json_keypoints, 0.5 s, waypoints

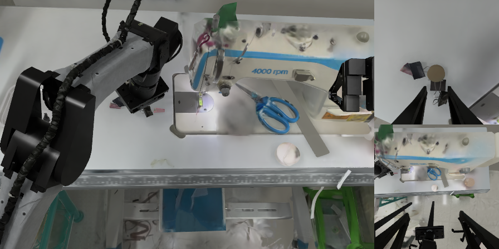R 277 -300 320, 46 -1 -89, -1 -100 0, 93. L 457 39 17, 14 13 -98, 57 -82 -2, 39. Camera 5 2 691, 51 -10 -86, -4 -100 9
{"right": {"points": [221.5, -299.1, 426.1, 278.0, -243.4, 319.7, 276.6, -356.6, 320.0]}, "left": {"points": [440.3, 23.7, 134.8, 474.3, 14.7, 16.3, 440.5, 63.0, 17.6]}}

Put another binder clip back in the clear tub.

{"right": {"points": [221.5, -299.0, 426.2, 277.9, -243.3, 319.9, 276.6, -356.5, 320.1]}, "left": {"points": [442.4, 26.2, 133.8, 476.8, 16.2, 15.5, 442.6, 65.1, 16.5]}}
